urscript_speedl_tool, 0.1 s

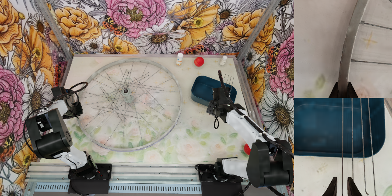R 359 835 422, 25 84 48, 91 -3 -41, 17. L -392 895 435, -4 94 34, 96 -6 28, 12. Camera 928, 0 86 51, 100 1 0

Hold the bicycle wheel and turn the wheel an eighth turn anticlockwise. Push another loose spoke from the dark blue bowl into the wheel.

speedl(in_tool([-0.002, 0.003, -0.001, 0.00, -0.03, 0.04]), a=5) # right
rq_move(207) # right
speedl(in_tool([-0.076, -0.010, -0.029, 0.07, -0.02, -0.29]), a=5) # left
rq_move(234) # left
